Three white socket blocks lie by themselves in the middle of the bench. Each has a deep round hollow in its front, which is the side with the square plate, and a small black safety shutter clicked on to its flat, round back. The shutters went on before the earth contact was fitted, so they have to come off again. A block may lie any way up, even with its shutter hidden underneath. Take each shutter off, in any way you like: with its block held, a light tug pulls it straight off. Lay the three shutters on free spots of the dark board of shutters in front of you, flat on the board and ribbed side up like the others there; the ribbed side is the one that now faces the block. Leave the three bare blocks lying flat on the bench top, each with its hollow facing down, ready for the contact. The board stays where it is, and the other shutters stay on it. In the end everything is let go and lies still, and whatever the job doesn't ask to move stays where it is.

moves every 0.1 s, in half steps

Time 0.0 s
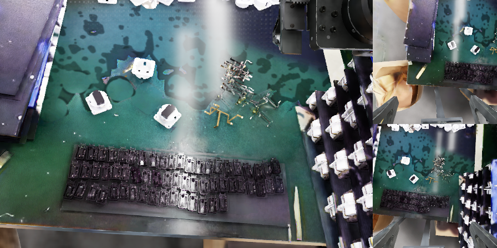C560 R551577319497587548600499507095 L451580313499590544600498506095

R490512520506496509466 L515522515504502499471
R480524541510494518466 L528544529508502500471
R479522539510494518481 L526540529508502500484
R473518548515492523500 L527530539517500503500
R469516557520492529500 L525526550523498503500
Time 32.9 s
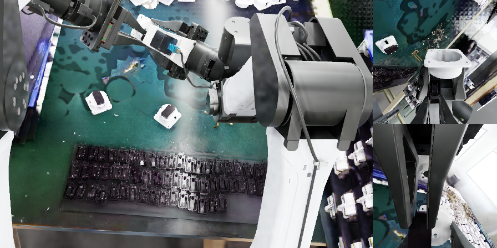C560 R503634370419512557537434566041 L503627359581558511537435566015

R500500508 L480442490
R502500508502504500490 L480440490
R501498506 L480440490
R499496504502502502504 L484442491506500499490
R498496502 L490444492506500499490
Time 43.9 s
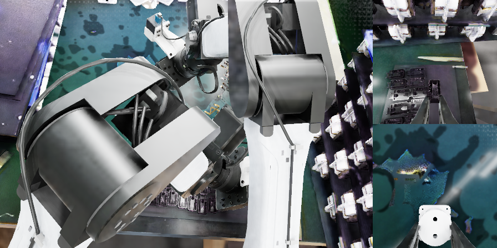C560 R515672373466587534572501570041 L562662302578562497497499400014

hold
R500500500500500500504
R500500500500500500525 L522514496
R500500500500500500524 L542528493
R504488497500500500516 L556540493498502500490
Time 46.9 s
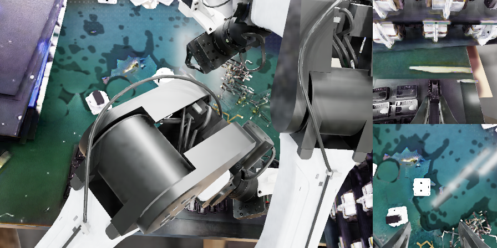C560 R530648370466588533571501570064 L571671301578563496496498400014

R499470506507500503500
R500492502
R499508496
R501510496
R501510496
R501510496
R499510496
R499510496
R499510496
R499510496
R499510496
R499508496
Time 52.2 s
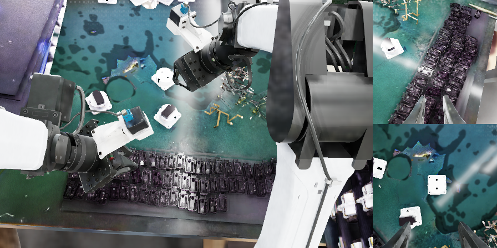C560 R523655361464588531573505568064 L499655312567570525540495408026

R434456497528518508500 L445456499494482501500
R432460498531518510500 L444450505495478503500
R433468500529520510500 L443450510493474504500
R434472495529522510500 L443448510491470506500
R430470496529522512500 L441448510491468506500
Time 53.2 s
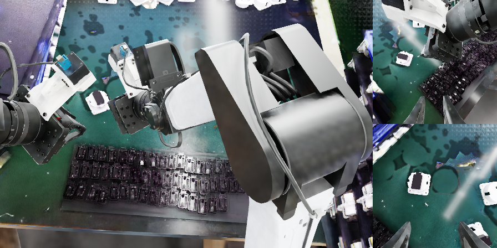C560 R495662344465580549582501558064 L476637319548576544571495430026

R441470512528522515500 L433448510489462506500
R449478519526522515500 L430446508489460506500
R460486523521520512500 L438450509491464508500
R472500522514516509500 L440448508491464508500
R483502526512514508500 L446454505491466506500
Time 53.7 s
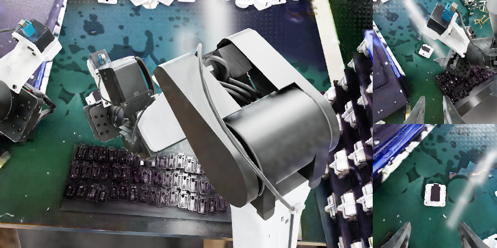C560 R486663343464574557585501552064 L465629323535580549584496446026

R488500529511510506500 L446454505491466506500
R484492530511508506500 L452460504493472506500
R482486530511506506500 L459466500495476505500
R478480533512504508500 L465472499495480505500
R480480533512504508500 L471474498497482505500
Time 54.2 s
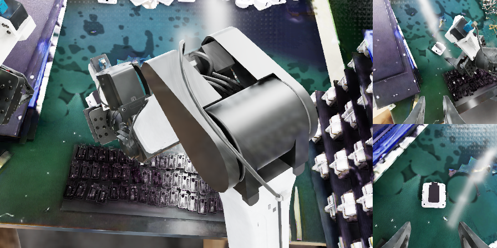C560 R485667344466574558587501550064 L458623325526582551591497459026

R482482530511504506500 L474474501499484504500
R483482528511504506500 L476474501498484502500
R483480528511504506500 L474474501498486502500
R483480528511504506500 L474474503499486504500
R483480528511504506500 L478478501499488504500
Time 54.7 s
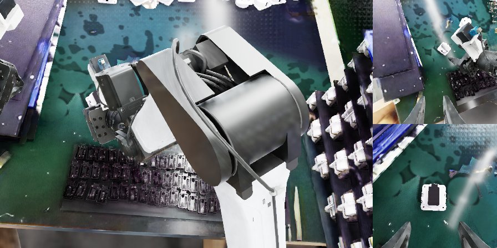C560 R485668345466573559587501550064 L455621325522583552593498464026

R485478528509504506500 L484484499498490502500
R485476526509504506500 L487488499498492502500
R486476523509504506500 L489488498500494502500
R486476523509504506500 L489488498
R488476521509502504500 L490488500
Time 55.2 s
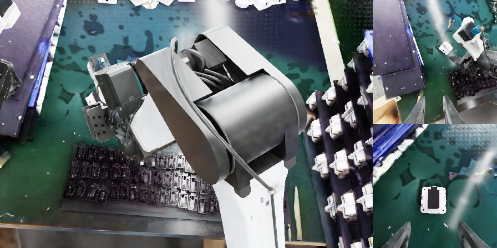C560 R484668346465572560587501549064 L454620325520583551594498466026

R488480519509502504500 L492488500
R493486514507502503500 L494490501
R495492507 L498494498
R500496502 L500496498
L500496500
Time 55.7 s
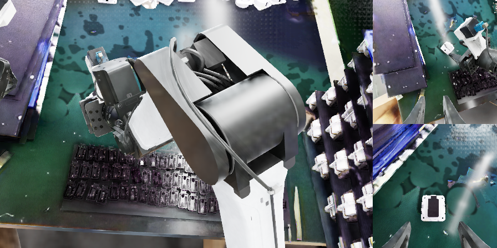C560 R483666348465570562588501548064 L453619325519583552595499468026

L500496500
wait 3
R495508503
R491518508
R486526513502500500500
R487530517
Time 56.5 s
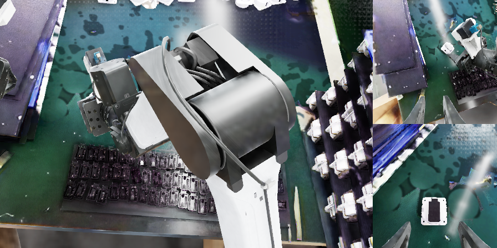C560 R482668349465570563587500549064 L453619325519583552595499468026

R490520512
R491512514
R491510514
R491514516
R496516509
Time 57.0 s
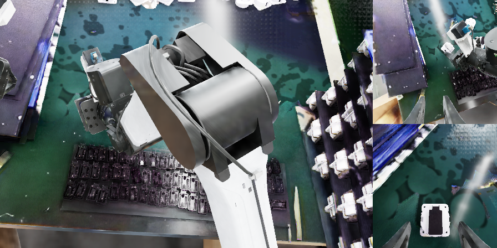C560 R480671352465569563588500548064 L453619325519583552595499468026

R495516507
R496514509
R494514511
R496512509
R501510504
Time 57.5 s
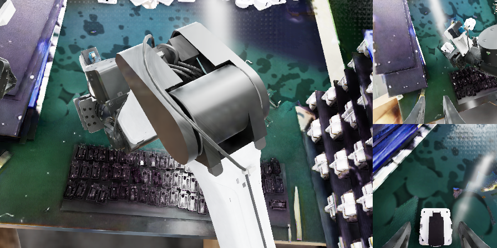C560 R479672354465569563588500548064 L453619325519583552595499468026

R502508502
R502508500
R502508500
R502508500
R502506500
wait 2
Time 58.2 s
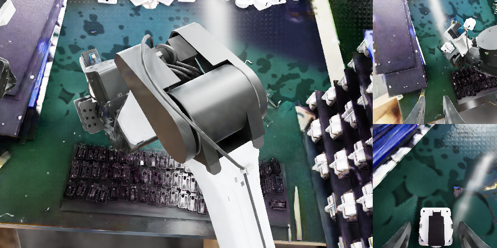C560 R479673354465569563588500548064 L453619325519583552595499468026

hold
R500500502500500498469 L511500502492496491520
R500500500500500498469 L521500504484492483520
R502502500500500498483 L534498507474486473512
R504504497500500498493 L544508507466484466500
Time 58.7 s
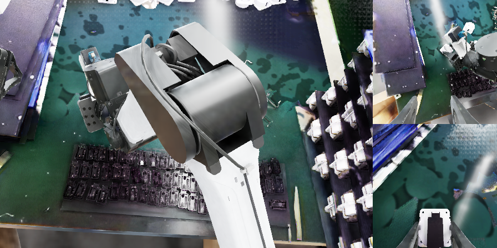C560 R479673354465569564588500548041 L454617327520584550596493473045

R504488497500500498493 L555514501459482459500
R505472497500498498493 L560516496456482456500
R511452494504494499490 L560514494456480454500
R515430493512488500490 L562512493456480454500
R524418487522478499504 L563512491454480454500
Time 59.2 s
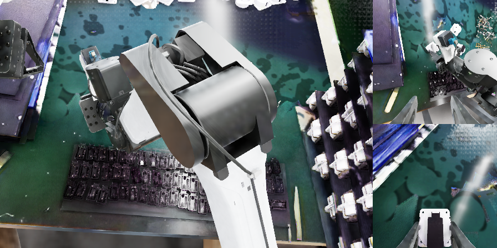C560 R480669353465569564587498550041 L462616330535586536594467488045

R532416487531472500500 L566510493454480454500
R536418486539464500490 L566510493454480454500
R532416487545460501490 L565508491453480452500
R527406490549456502504 L563508491451480453500
R523398491554452503500 L564506493451480453500
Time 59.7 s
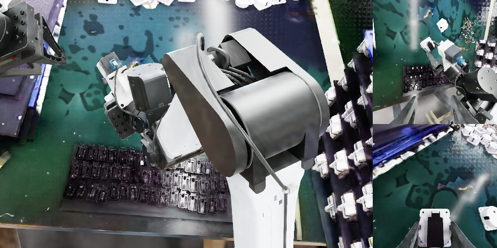C560 R491661349456560567577486563041 L470616332552582523583445508045

R520394490556450505490 L566504493451480453500
R521396485556450505490 L568504492451482453500
R520400479556450503504 L566502493451482453500
R519400476556448503500 L566500494451480453500
R519400472556448503490 L564500495451480453500
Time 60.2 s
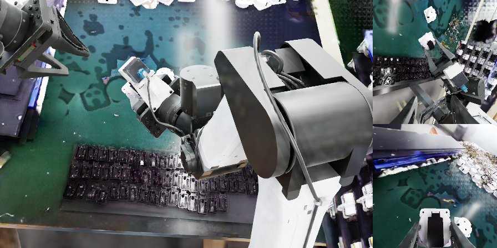C560 R501649348440542568561469573041 L479616334569571514565431531045

R520404469555446501490 L564498495451480453500
R519408463555446501504 L565498499451480453500
R520412459555446499500 L563496499450480453500
R521416455553446499490 L563496499451482453500
R520418451551446498490 L562496502452482455500
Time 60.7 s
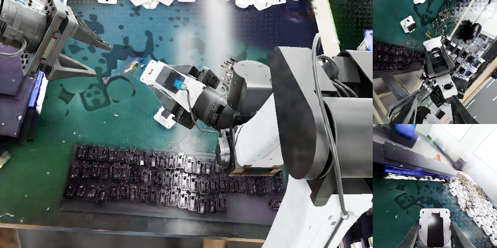C560 R509637346425523561544448573041 L488615336583555509543427553045

R507436456538458498504 L547498499462488465500
R504442458535460499500 L547504499467490470500
R505452464529464500490 L547512499470492475500
R504458469522468499490 L542516495475494479500
R501466477516478501504 L542522493478496484500
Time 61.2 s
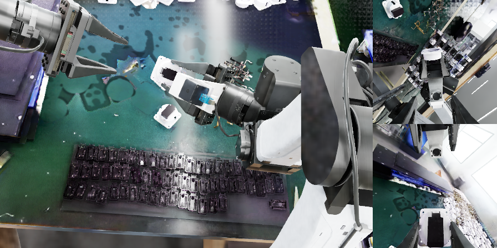C560 R513629343415514551531435569041 L494614337589545509530429563045

R494474479510484500500 L537522492481498488500
R492482481504488501490 L537522492483498489500
R492484483504490501490 L533518493486500491500
R493484485502492502504 L531516492488500492500
R495482487502492502500 L529512492490500492500
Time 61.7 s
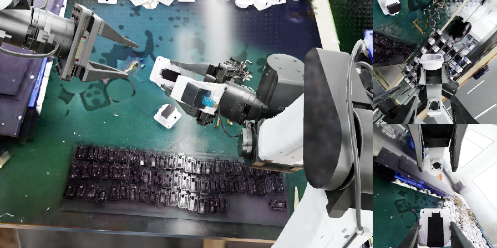C560 R512628342413513548528433569041 L498616338590544509528430566045

R496486489502494502490 L531514490489500494500
R496492493 L528510488491500494500
R499500496498498500504 L522504489493502493500
L518502486493502493500
R502502500498500500490 L514498487493502493500
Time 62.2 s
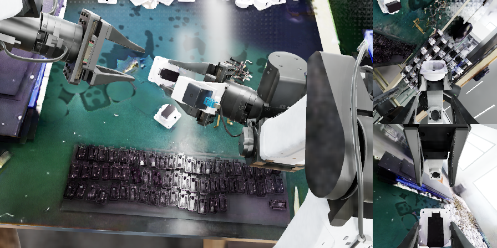C560 R512626341412512546526433569041 L500618338590543508527431567045

L514498487493502493500
R502500502500502500504 L513500485491502494500
L513500485493502493500
R500500502500502500490 L513500485493502495500
L510500490495502497500
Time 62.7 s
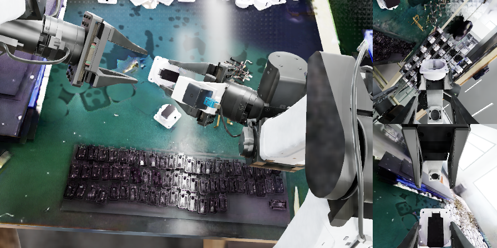C560 R512626340412512545526433569041 L502618337591542507526432568045

R502500502500502500504 L505498495
hold
R500500502500502500490
hold
R500500500500502500504
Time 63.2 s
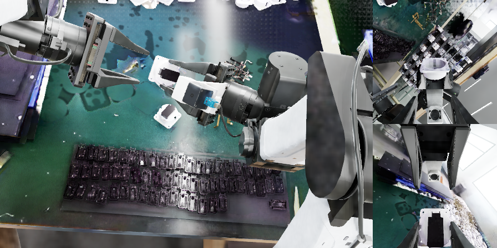C560 R512626341412512546527432569041 L502618337591541506526432568045

hold
R500502500500500500490
hold
R500502498500500500504
L507502503
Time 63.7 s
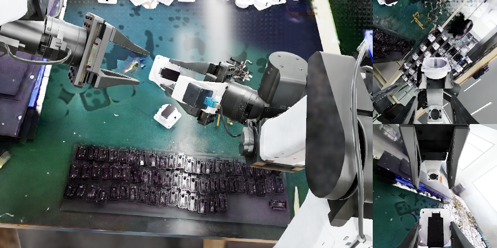C560 R512626341412512546527432568041 L502618337591541506526432569045

R500502498500500500490 L517504503500498502500
L524508505
R500502500498500500504 L528510506
L525512513
R500502500498500500490 L519514514
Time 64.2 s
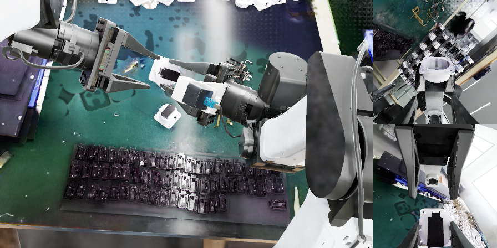C560 R512626341412512546527432568041 L507619336591541505526434570045

L513512514504496501500
R500502500498500500504 L511510514505496503500
L511510514507498503500
R500502500500500500490 L513510514507498503500
L513512514507498503500
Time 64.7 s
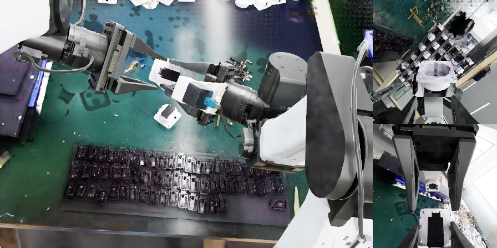C560 R512626341412512546527432568041 L510620336591540506525433570045

R500502500500500500504 L515512511
L509508512505498503500
R500502500500500500490 L505506513507498503500
L500506512507498505500
R500502500500500500504 L499506513507498505500
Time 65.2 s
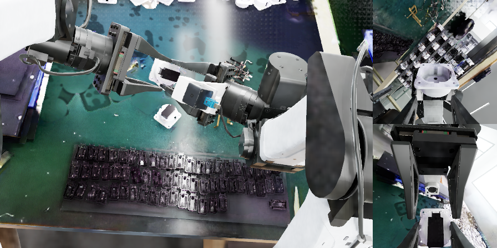C560 R512626341412512546527432568041 L511621336591540506525433570045

L498506511505500505500
R500502500500500500490 L498506509505500505500
L500506508505500505500
R500502500500500500504 L500506508
L500504508
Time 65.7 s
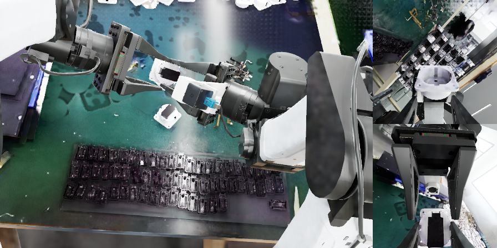C560 R512626341412512546527432568041 L511621337591541507525433570045

R500502500498500500490 L499502506
L499500504
R500502500498500500504
hold
R500502500498500500490
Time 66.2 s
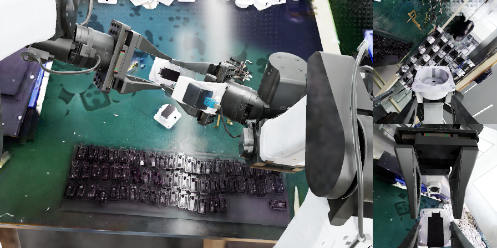C560 R512626341412512546527432568041 L511621338590542507526432568045

hold
R500500500500500500504 L500504500
L500504498
R500500500500500500490 L500504498498500498463
L500504498498500498463
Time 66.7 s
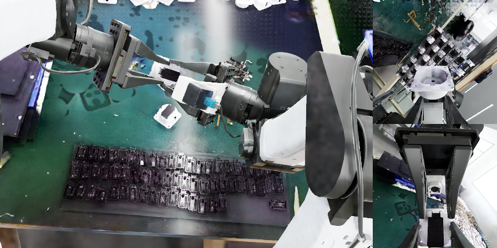C560 R512626341412512547527432568041 L511621338590542507526432568022

R500500500500500500504 L500504498498500498479
L502502500498500498494
R500502498500498500490 L502502500498500498494
L500502500498500498494
R498500498500498500504
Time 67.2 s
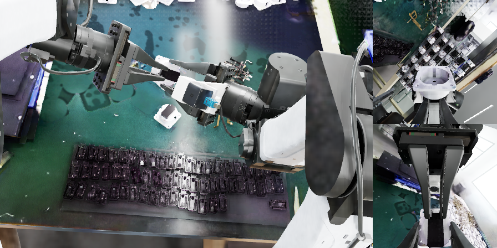C560 R512627341412512547527433569041 L511622338590542507526432569015

hold
R498496498502498500490
hold
R497500505502498500504 L503494495
R494504509 L506488489
